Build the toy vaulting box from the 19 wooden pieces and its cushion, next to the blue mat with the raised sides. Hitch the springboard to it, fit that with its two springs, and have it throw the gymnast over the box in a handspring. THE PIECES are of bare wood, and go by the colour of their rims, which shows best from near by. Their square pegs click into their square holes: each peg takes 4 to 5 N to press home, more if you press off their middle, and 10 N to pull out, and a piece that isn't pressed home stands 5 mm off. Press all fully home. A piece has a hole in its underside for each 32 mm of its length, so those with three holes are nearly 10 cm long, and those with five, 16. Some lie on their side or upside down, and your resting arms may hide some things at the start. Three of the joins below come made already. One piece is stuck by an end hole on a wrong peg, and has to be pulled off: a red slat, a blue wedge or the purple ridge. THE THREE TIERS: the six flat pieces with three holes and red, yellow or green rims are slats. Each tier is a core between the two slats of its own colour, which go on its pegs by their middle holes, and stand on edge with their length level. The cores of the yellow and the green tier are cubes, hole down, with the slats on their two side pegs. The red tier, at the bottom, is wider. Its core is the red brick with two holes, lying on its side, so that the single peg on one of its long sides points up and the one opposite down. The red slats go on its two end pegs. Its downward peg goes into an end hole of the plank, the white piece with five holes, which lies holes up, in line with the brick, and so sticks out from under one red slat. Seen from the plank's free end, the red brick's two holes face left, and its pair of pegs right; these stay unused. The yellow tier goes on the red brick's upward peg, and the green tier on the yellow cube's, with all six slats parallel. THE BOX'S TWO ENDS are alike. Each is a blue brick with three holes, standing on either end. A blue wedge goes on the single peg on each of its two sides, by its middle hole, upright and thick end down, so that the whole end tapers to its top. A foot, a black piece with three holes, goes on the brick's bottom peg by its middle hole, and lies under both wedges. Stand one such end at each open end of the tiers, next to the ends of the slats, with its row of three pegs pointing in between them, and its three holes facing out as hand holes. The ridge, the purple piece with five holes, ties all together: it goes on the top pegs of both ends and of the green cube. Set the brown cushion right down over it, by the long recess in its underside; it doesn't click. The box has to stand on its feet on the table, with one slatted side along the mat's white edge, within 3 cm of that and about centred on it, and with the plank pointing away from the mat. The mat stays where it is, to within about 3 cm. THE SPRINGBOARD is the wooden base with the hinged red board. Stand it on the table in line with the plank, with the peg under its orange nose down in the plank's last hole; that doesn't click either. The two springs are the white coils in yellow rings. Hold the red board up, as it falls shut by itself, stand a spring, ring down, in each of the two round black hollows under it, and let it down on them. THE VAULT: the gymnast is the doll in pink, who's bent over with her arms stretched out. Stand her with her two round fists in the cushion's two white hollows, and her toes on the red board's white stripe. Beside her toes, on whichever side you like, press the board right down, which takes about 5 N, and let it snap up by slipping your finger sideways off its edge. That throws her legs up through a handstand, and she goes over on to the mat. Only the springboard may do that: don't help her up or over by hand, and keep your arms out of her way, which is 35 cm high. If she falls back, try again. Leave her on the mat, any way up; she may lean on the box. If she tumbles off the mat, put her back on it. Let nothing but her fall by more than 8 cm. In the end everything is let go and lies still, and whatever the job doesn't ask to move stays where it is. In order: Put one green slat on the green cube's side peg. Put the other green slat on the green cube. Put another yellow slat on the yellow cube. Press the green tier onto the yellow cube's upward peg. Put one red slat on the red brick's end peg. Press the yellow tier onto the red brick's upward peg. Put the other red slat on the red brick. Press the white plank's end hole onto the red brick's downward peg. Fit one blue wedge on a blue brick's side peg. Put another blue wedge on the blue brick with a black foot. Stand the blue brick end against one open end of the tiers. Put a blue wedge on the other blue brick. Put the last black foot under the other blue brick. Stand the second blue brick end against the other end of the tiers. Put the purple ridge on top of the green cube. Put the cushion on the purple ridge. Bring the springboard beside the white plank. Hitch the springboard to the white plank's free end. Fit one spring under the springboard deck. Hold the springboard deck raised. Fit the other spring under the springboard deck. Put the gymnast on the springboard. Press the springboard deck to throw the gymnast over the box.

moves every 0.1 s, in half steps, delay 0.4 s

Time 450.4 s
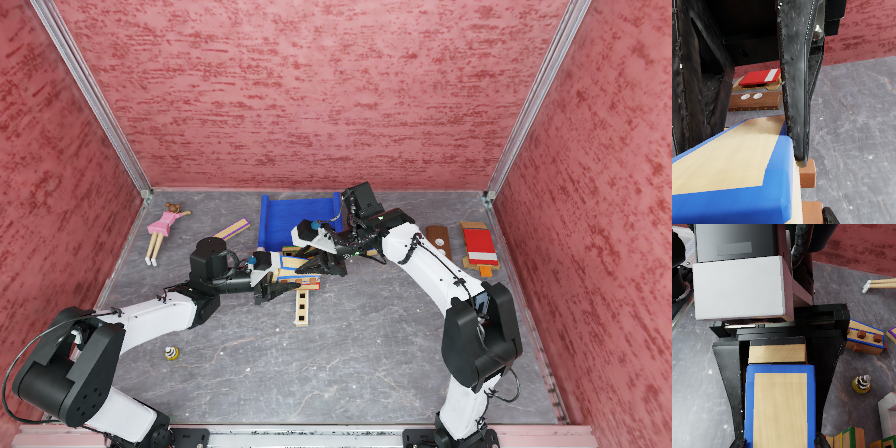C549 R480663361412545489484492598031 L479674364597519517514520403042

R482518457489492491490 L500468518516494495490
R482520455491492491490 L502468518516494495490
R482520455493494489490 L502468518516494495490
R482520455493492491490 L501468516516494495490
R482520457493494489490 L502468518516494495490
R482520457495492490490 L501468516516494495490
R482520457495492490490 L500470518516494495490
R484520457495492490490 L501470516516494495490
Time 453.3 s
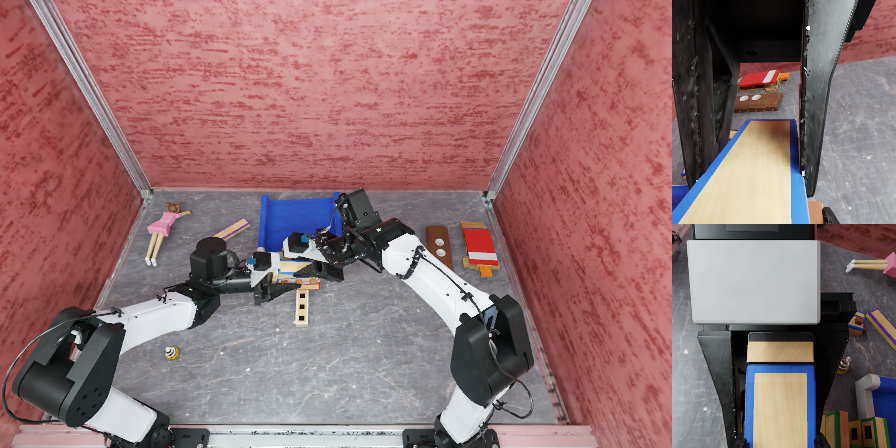C549 R479665360417556503489479597031 L479674364597518516512521403042

R520590498484508477490 L513420483537512485490
R518588500482506475490 L511418485535512483490
R518586502482506475490 L511418485535512483490
R518586502482506475490 L511418485535512483490
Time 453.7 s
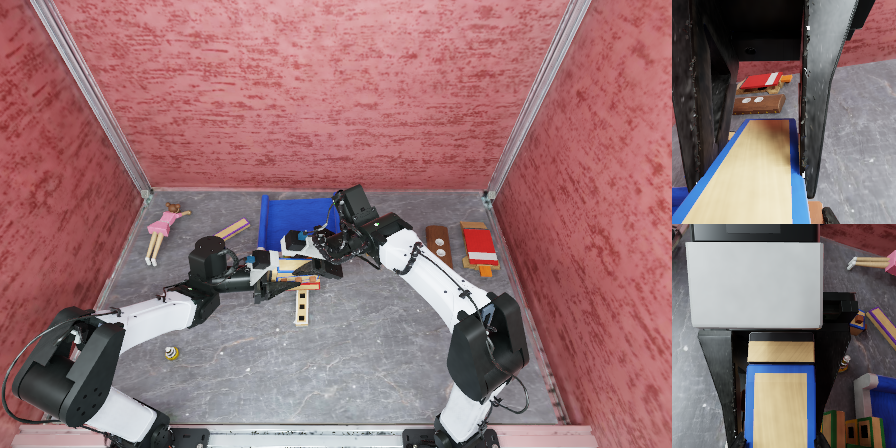C549 R479664360417556502488478597031 L479673364597518517513521403042

R518586502482506475490 L511418485535512483490
R518586502482506475490 L511418485535512483490
R518586502482506475490 L511418485535512483490
R520592502484504475490 L513410483539514483490
R522600500484502477490 L513404483540514480490
R522598504474508476490 L513406483540514480490
R521598506464516475490 L513406483540514480490
R520598500473518468490 L511406483540514480490
R518600494483518461490 L511406483540514480490
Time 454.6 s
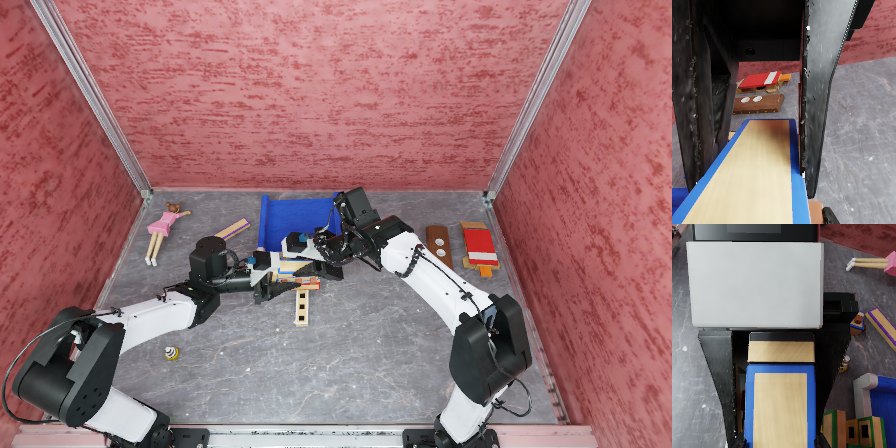C549 R479664360417556502488478597031 L479673364597518517513521403042

R520598502480510460490 L511406483542514480490
R517594507476498460490 L511406485542512480490
R517594509474494460490 L509410489541510482490
R518602504475502468490 L511414487541510484490
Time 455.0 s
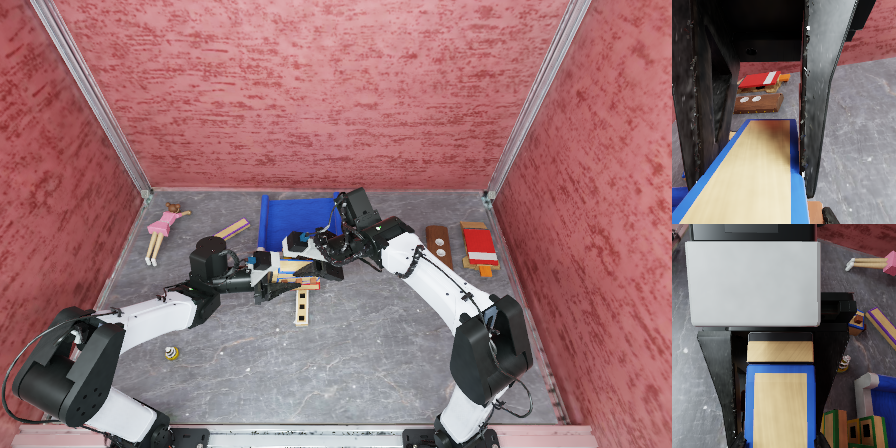C549 R479664360417556503489479597031 L479673364597518516512520403042

R526610498480510476490 L514420481541514484490
R526612498480512476490 L514420479541514484490
R524608500480510474490 L514418481543514484490
R520606504478508472490 L511414485543512484490
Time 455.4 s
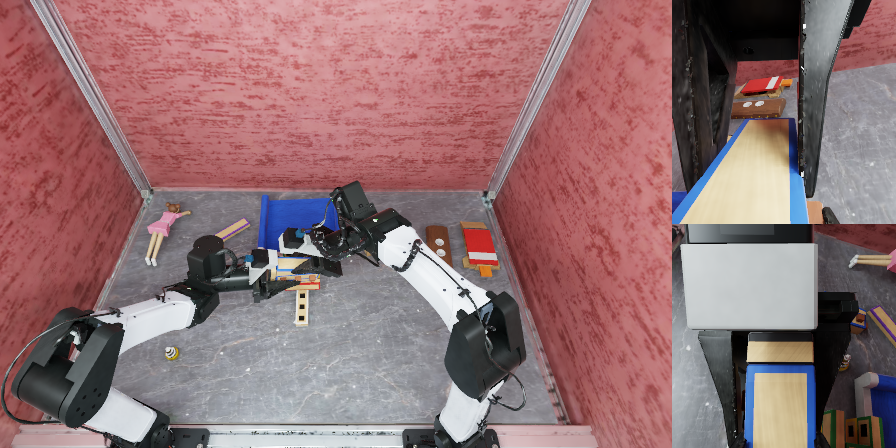C549 R478662361419559500486481597031 L479671365597516517514521403042

R520606504478508472490 L511414485541512482490
R520606504478508472490 L511414485541512482490
R520606504478508472490 L511414485541512482490
R520604504478508472490 L511414485541512482490
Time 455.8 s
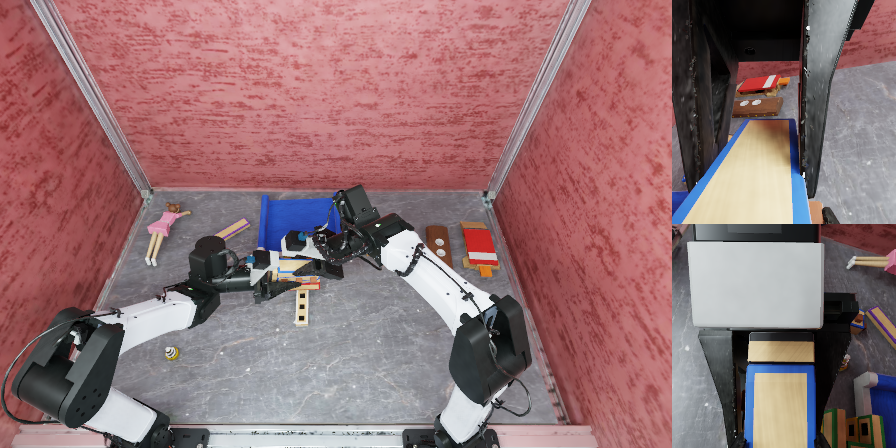C549 R479663360418557502488479597031 L479672364597517516512520403042

R520604504478508472490 L511414485543512482490
R520604504481504471490 L509416485541512482490
R520604502485500471490 L509416487541512482490
R521604506473510470490 L509416487541512482490
R519604508461520471490 L509416487541512482490
R518606504473522462490 L509416487541512482490
R520608498484522453490 L509416487541512484490
R518604502482510453490 L509418487543512484490
R517606509476502454490 L509424489541510484490
R515614515468494455490 L509434493537508487490
R519628508469500463490 L511446489533508487490
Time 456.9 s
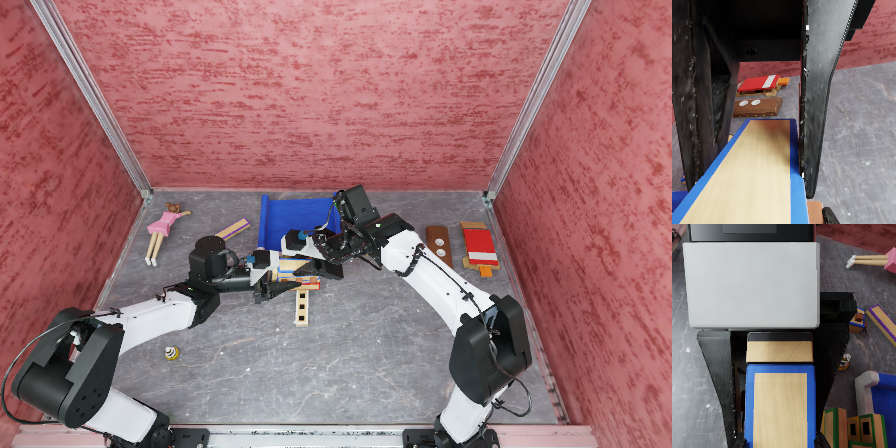C549 R479662359419558504490479597031 L479671363597516515512520403042

R526634500473510470490 L515450485533510489490
R528636496476512472490 L516450479533514489490
R526632500473512468490 L514448481535512489490
R521630506471510466490 L511444485535510487490
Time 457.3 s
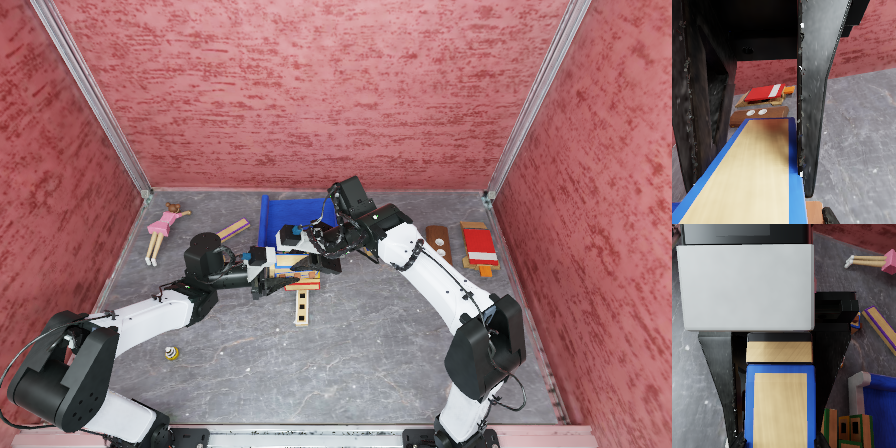C549 R478659361420560502486479597031 L478668365597514518514523404042

R521630506471510466490 L509444487535510487490
R521630506471510466490 L509444487535510487490
R519630506471510466490 L509444487535510487490
R521630506471510466490 L509444487535510487490
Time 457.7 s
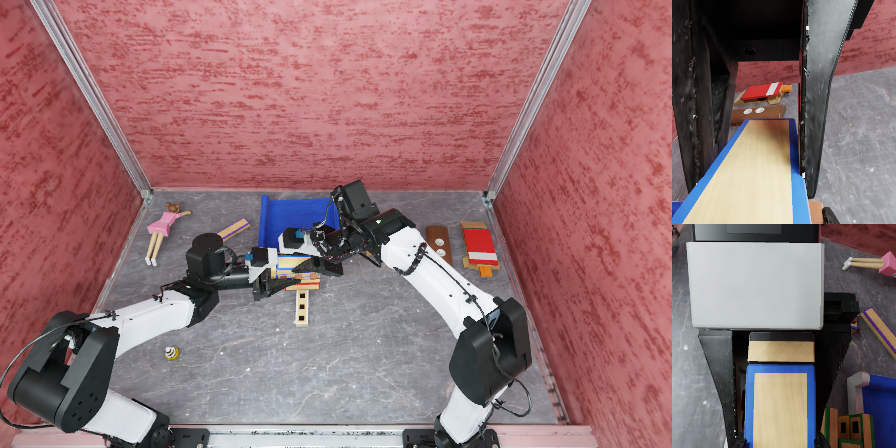C549 R479660360419559504488477597031 L479669364598515516512523403042

R521630506471510466490 L509444487535510487490
R520632504479506470490 L509444487535510487490
R522634500487502471490 L509444487535510487490
R520632504474512472490 L509444487535510487490
R521630510457524470490 L509442487531510485490
R518632504466526459490 L509444489529508485490
R518634498479526448490 L509444489529508485490
R516630503477516448490 L509444489531508485490
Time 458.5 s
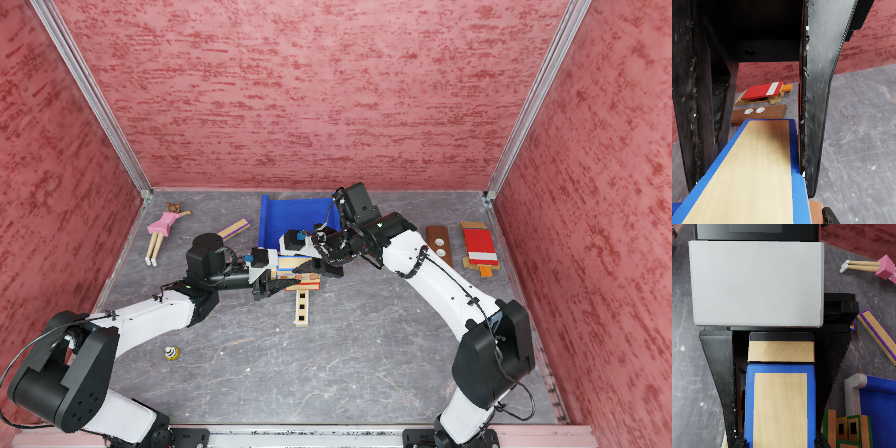C549 R479660359418557506489474596031 L479669364598515516512526404042

R515628511473504448490 L507444493531506487490
R513632517466494449490 L508452497527504490490
R515636515466494451490 L508456495527504490490
R524640504471504462490 L513458489527506492490
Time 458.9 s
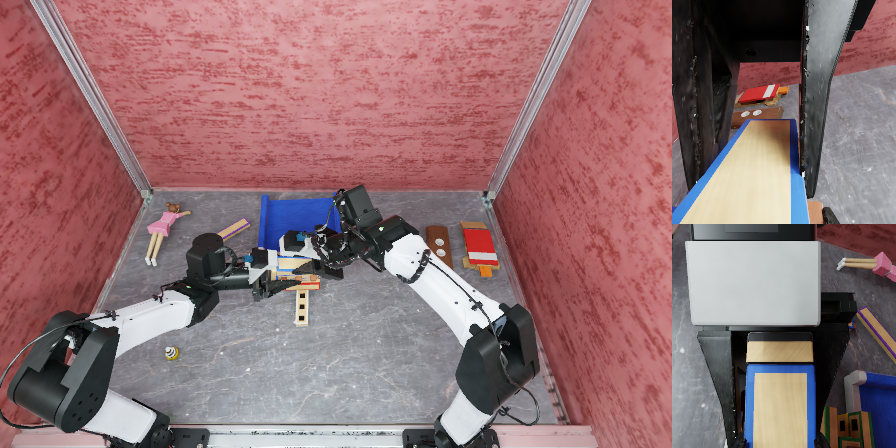C549 R479659358419559509492474596031 L480668363598513513509526404042

R530642495476514472490 L517458483529510491490
R530642495476514472490 L517456483531510491490
R524636502473512470490 L513452487531508489490
R519636508471510466490 L507450491531506487490
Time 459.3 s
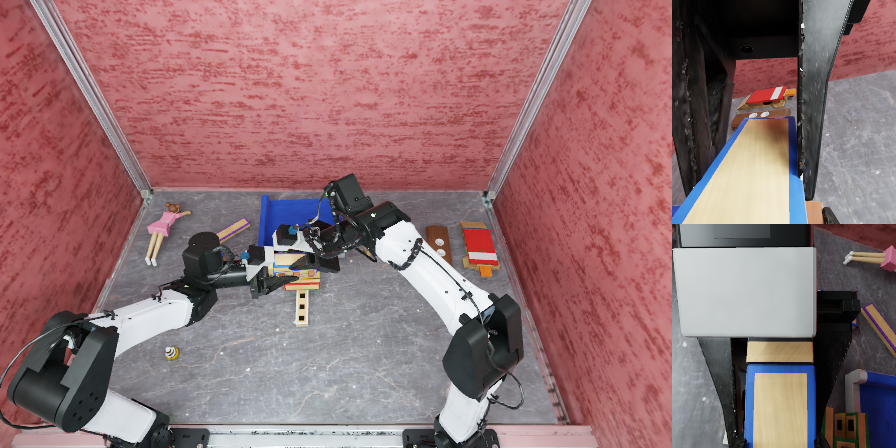C549 R477658360422562504487477596031 L478667365598513517513524404042

R519636508471510466490 L507450493529506487490
R519636508471510466490 L507450493529506487490
R519636508471510466490 L507450493529506487490
R519636508471510466490 L507450493529506487490
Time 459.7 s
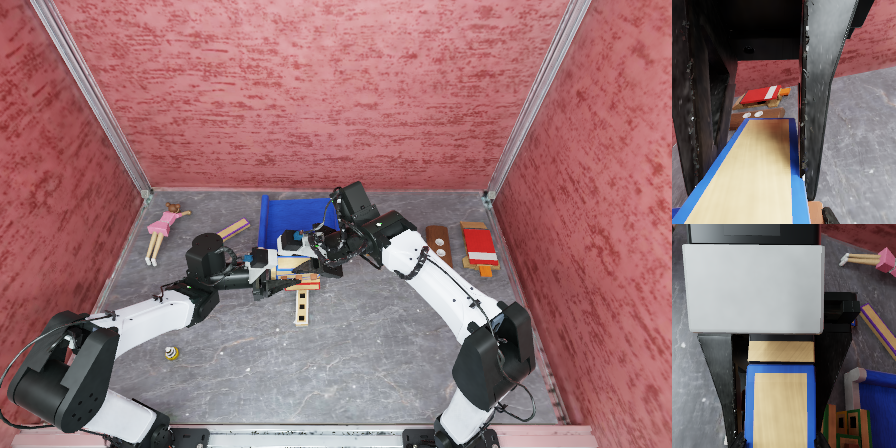C549 R479659359420560507489475596031 L480668363598514515511525404042

R519636508471510466490 L507450491529506487490
R513614511476506476490 L504474498519502492490
R507594511481502486490 L500500504508498497490
R507592511481502486490 L500500504508498497490
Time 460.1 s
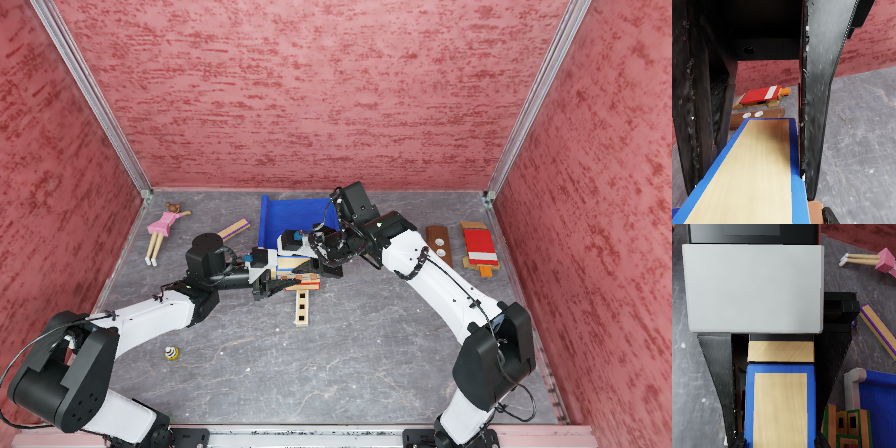C549 R479659359420560507490475596031 L480668363598514515511525404042

R503576510483498493490 L497516506502496502490
R499562510488496499490 L495530508496492504490
R497554510488494501490 L493538511492492505490
R495542508492496499490 L491546511491490507490
R493534509494498497490 L489552511487488509490
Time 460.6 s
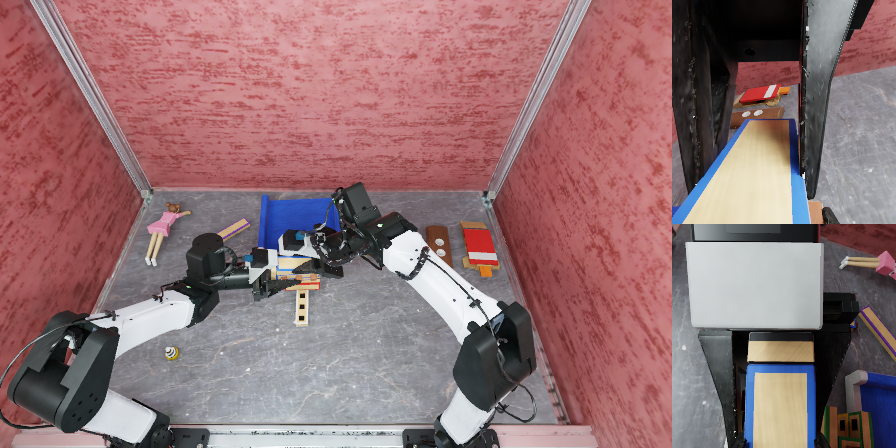C549 R479660359419558506489476596031 L480668363598515515511524404042

R493526507496498496490 L489558513485488509490
R491522507 L487564513483486511490
R491516507498498498490 L485570513481486512490
R489510507 L483576513477484514490
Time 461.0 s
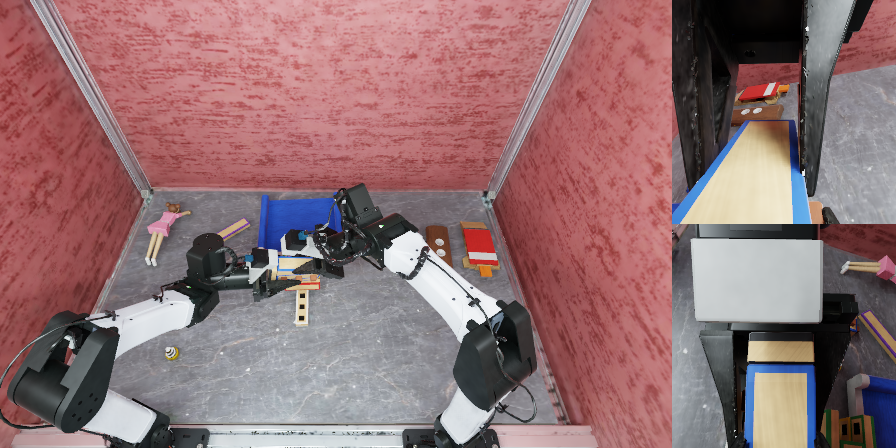C549 R479660359418557505489476597031 L480669363598515515511523403042

R489504507 L483580513475484514490
R489502507500498500490 L481586516473482514490
R489502507 L481586516473484514490
R489504507 L481586516473484516490
R489504507 L481586514473484516490
R489504507 L481586514473484516490
R489504507 L481586514473484516490
R489504507 L481586514473484516490
R489504507 L483588513473484516490
R490504505 L485586511473484516490
R494502503 L487582509475486514490
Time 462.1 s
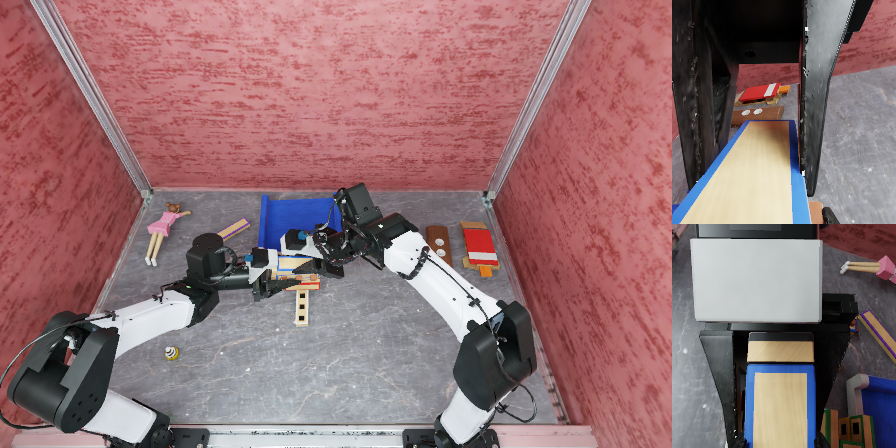C549 R479660359418557505489476597031 L479668363598515515511524403042

R496500502 L489580509475486514490
R496498502 L489580509475486514490
R496498502 L489578509475488514490
R496498502 L489578509475488514490
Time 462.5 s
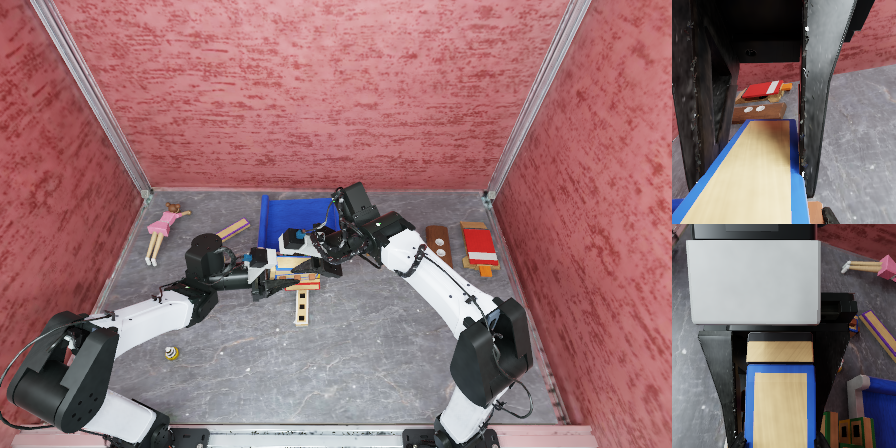C549 R478660360418557504489477597031 L479669364597515516512523403042

R496498502 L489578509475488514490
R496498502 L489578509475488514490
R496498502 L489578509475488514490
R496496500 L491576509475488514490
R498490500 L491568507477488514490
R498482498 L490558505479490512490
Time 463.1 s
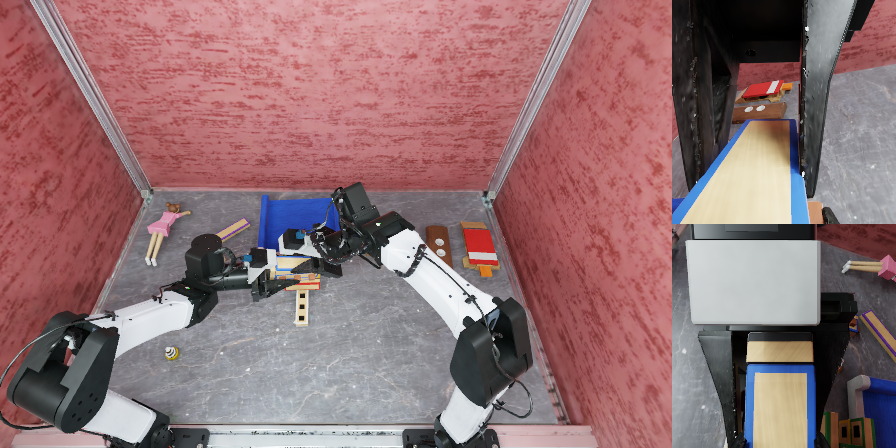C549 R478661360418557504488477597031 L479669364597515516513523404042

R498478498506500503490 L492552505481490512490
R498478498506498503490 L492554505479490512490
R502498500503498506490 L496532502489494507490
R506518501499496506490 L502512500496498502490
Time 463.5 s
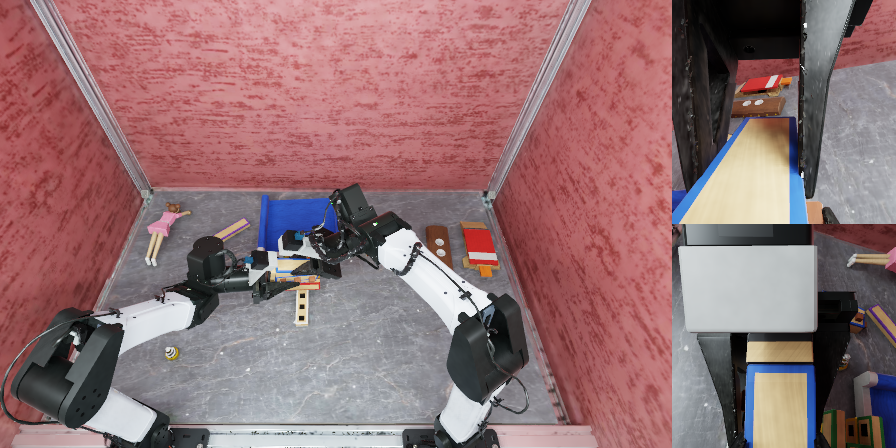C549 R478663360419559502488479597031 L478672364597516517513522403042

R510534501496498502490 L506494497504500500490
R512544503494500497490 L508480495510504497490
R514552501491502491490 L510466495514506495490
R514550501489504491490 L512462495515506493490
R516556501489504487490 L511454493519508492490
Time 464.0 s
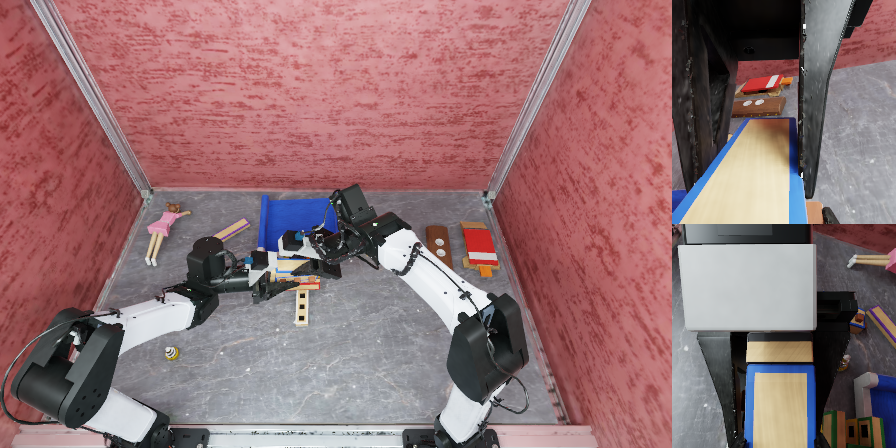C549 R478664360418558502487479597031 L478673364597517517514522403042

R518564500487504485490 L513446491521510490490
R520568500487506483490 L513442491523510490490
R522572500487506483490 L515434489527512488490
R524576500484506481490 L515428487529512487490
R524582500484508479490 L517424487531514485490
R526586500482508477490 L517418485535514485490
R526586500482508477490 L517418485535514485490
R526584500482508477490 L517418485535514485490
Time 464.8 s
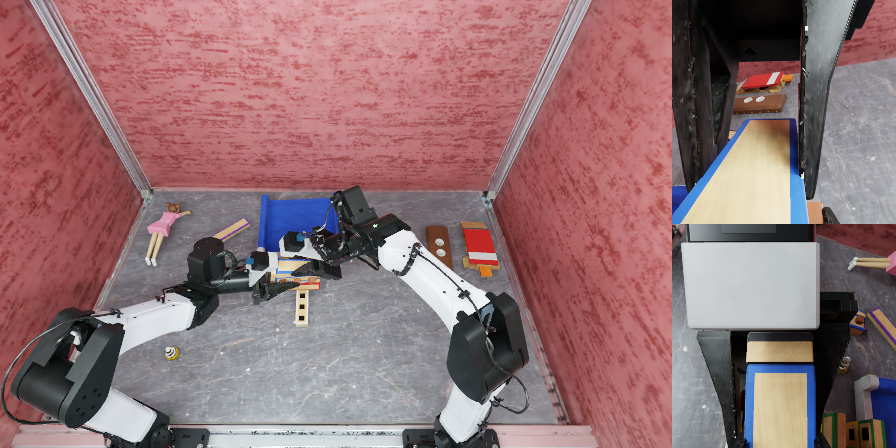C549 R478664360418557502487479597031 L478673364597517518514521403042

R526584500482508477490 L517418485535514485490
R526584500482508477490 L517418485535514485490
R526586500482508477490 L517418485535514485490
R526584500482508477490 L517418485533514485490
R526586500482508477490 L517418485533514485490
R526584500482508477490 L517418485533514485490
R526584500482508477490 L517418485533514485490
R526584500482508477490 L517418485533514485490
R526584500482508477490 L517418485533514485490
R526586500482508477490 L517418485533514485490
R522574500484506481490 L515432489529512487490
R520562500487506485490 L513444491523510490490
R516554501489504487490 L511454493519508492490
R514546501489504491490 L510464495515506493490
R512534499491502493527 L508476495510504495490
R510524499494500497527 L506488497504502498490
R508514499496500500524 L502498500500500500490
R506500497500500504500 L493514509490496503490
R508498495 L489514511490494503490
R510502495 L489514511490494503490
R520502494 L489514511490494503490
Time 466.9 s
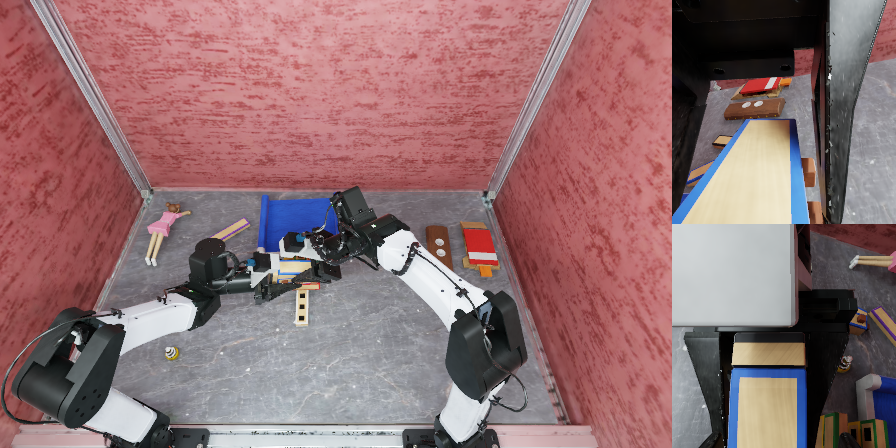C549 R478666361418557501487480597056 L480672363597516516512524404042

R528498494 L489514511490494503490
R542490492 L489514511490494503490
R551482490 L489514511490494503490
R572468492496502496500 L493516507494496504490
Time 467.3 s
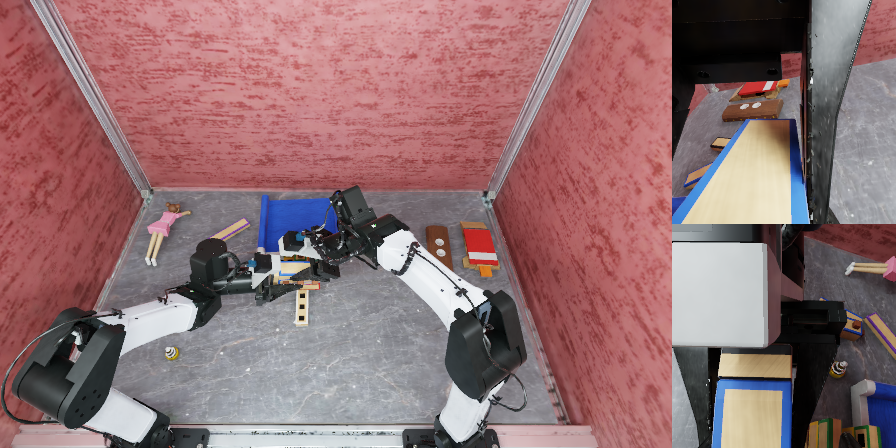C549 R477664361417555501487477597056 L480672363597516516512524404042

R582452491496502496500 L498516504501496506490
R587448485484510497500 L510518497513498507490
R588456474472516496500 L515522493523500508490
R574476468459522493500 L523528486533502511490
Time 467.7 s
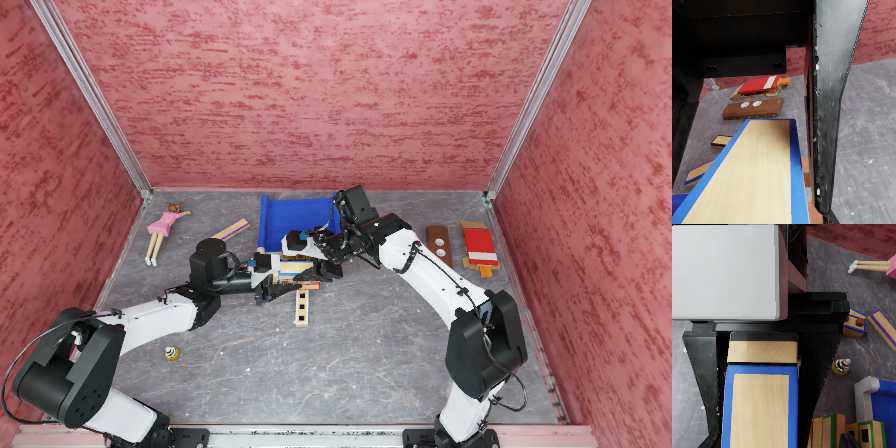C549 R480665362417556500487480597056 L479673363597517517513523403042

R557492467451526494500 L528534480541504515490
R543502466447528492500 L528534480550504516490
R539506469445532493500 L529530481554502515490
R538506471445534493539 L527528484558502515490
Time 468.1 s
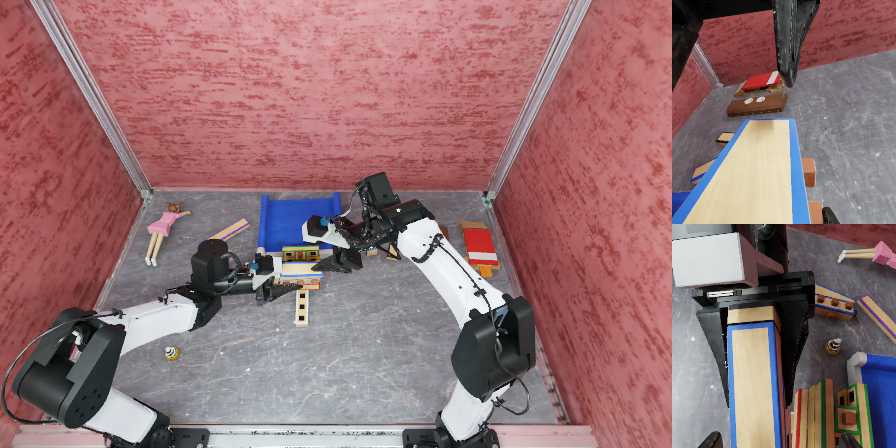C549 R491658363418557502494487599056 L481675363597519518511531406042

R536508475445536493539 L527528484557502513490
R538510475445536493520 L525526486559502513490
R538512475445536491500 L525526486559502513490
R540516473445538491500 L525522486559504513490
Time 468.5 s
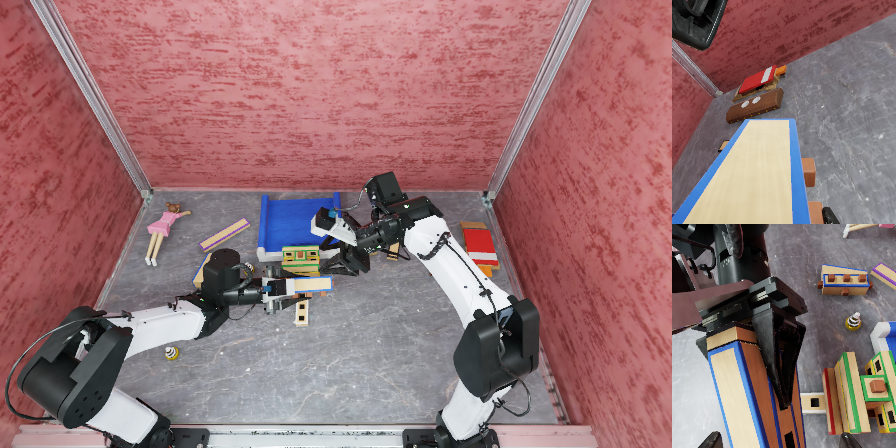C549 R493659361419559499506510599075 L486679358596523518504552415042

R538518471445538491500 L525518486559504513490
R534516473457528492500 L515510493545502508490
R534514475461528491500 L513510493541500509490
R534514477463526491500 L513510493537500507490
